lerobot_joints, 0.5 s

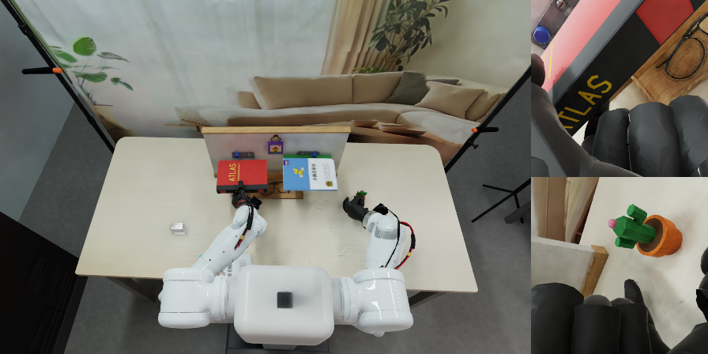R joints -90 -82 114 -83 157 -7 -65, 488 -339 51, 63 -38 -68, -52 -85 -1, 66, tips -28 -111 202, -24 -192 198, -20 -127 109, -5 -129 101, 11 -124 92. L joints 81 -70 -50 -104 -70 -7 78, 497 141 162, 99 7 15, 15 0 -99, 48, tips -35 105 193, -33 163 189, -34 122 110, -15 126 104, -3 128 97. Camera -146 24 1277, 52 2 -85, 1 -100 -2
{"right_j1.pos": -90.3, "right_j2.pos": -82.4, "right_j3.pos": 114.1, "right_j4.pos": -83.4, "right_j5.pos": 156.9, "right_j6.pos": -7.2, "right_j7.pos": -65.0, "right_grip.pos": 69, "right_thumb_x.pos": -28.0, "right_thumb_y.pos": -111.2, "right_thumb_z.pos": 202.2, "right_index_x.pos": -23.7, "right_index_y.pos": -192.0, "right_index_z.pos": 197.9, "right_middle_x.pos": -19.8, "right_middle_y.pos": -127.1, "right_middle_z.pos": 109.4, "right_ring_x.pos": -4.9, "right_ring_y.pos": -129.0, "right_ring_z.pos": 100.9, "right_little_x.pos": 11.0, "right_little_y.pos": -124.2, "right_little_z.pos": 92.3, "left_j1.pos": 81.0, "left_j2.pos": -70.5, "left_j3.pos": -50.1, "left_j4.pos": -104.3, "left_j5.pos": -70.4, "left_j6.pos": -7.4, "left_j7.pos": 77.8, "left_grip.pos": 51, "left_thumb_x.pos": -34.8, "left_thumb_y.pos": 105.5, "left_thumb_z.pos": 193.0, "left_index_x.pos": -33.3, "left_index_y.pos": 163.3, "left_index_z.pos": 189.4, "left_middle_x.pos": -33.6, "left_middle_y.pos": 122.4, "left_middle_z.pos": 109.9, "left_ring_x.pos": -14.8, "left_ring_y.pos": 125.9, "left_ring_z.pos": 104.3, "left_little_x.pos": -3.0, "left_little_y.pos": 128.4, "left_little_z.pos": 97.2}

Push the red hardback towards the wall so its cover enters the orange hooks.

{"right_j1.pos": -90.3, "right_j2.pos": -82.4, "right_j3.pos": 114.1, "right_j4.pos": -83.4, "right_j5.pos": 156.9, "right_j6.pos": -7.2, "right_j7.pos": -65.0, "right_grip.pos": 73, "right_thumb_x.pos": -27.7, "right_thumb_y.pos": -111.5, "right_thumb_z.pos": 202.1, "right_index_x.pos": -23.4, "right_index_y.pos": -191.7, "right_index_z.pos": 197.9, "right_middle_x.pos": -19.8, "right_middle_y.pos": -127.1, "right_middle_z.pos": 109.4, "right_ring_x.pos": -4.9, "right_ring_y.pos": -129.0, "right_ring_z.pos": 100.9, "right_little_x.pos": 11.0, "right_little_y.pos": -124.2, "right_little_z.pos": 92.3, "left_j1.pos": 82.1, "left_j2.pos": -70.9, "left_j3.pos": -51.9, "left_j4.pos": -105.0, "left_j5.pos": -69.9, "left_j6.pos": -6.0, "left_j7.pos": 77.1, "left_grip.pos": 26, "left_thumb_x.pos": -25.0, "left_thumb_y.pos": 117.8, "left_thumb_z.pos": 190.1, "left_index_x.pos": -26.6, "left_index_y.pos": 155.0, "left_index_z.pos": 184.9, "left_middle_x.pos": -33.6, "left_middle_y.pos": 122.4, "left_middle_z.pos": 109.9, "left_ring_x.pos": -14.8, "left_ring_y.pos": 125.9, "left_ring_z.pos": 104.3, "left_little_x.pos": -2.9, "left_little_y.pos": 128.4, "left_little_z.pos": 97.2}
